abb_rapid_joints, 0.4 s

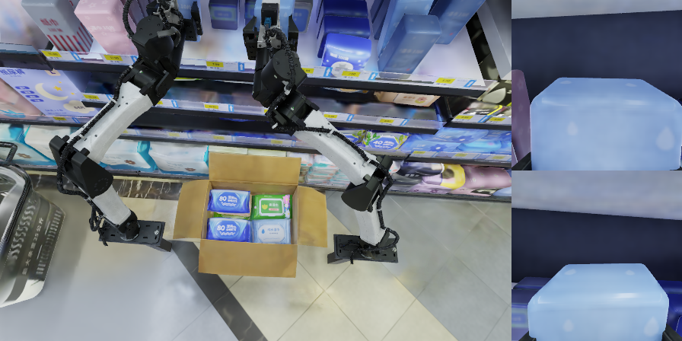R joints 57 121 134 11 56 -25, 409 -29 539, 97 -3 23, -5 -100 7, 70. L joints -29 101 103 8 -28 7, 500 207 499, 99 -2 16, -2 -100 -4, 78. Camera -149 -21 966, 39 1 -92, 7 -100 2
T_ROB_R: MoveAbsJ [56.9,121.2,134.1,11.2,56.2,-24.7], vmax, fine, tool0;
T_ROB_R: g_MoveTo 70.0;
T_ROB_L: MoveAbsJ [-29.4,101.0,103.2,7.8,-27.9,7.4], vmax, fine, tool0;
T_ROB_L: g_MoveTo 77.6;

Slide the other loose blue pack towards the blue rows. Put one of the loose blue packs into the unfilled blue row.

T_ROB_R: MoveAbsJ [58.3,105.5,116.5,20.9,54.3,-27.9], vmax, fine, tool0;
T_ROB_R: g_MoveTo 59.6;
T_ROB_L: MoveAbsJ [-38.5,103.6,108.7,13.7,-37.2,12.6], vmax, fine, tool0;
T_ROB_L: g_MoveTo 66.5;
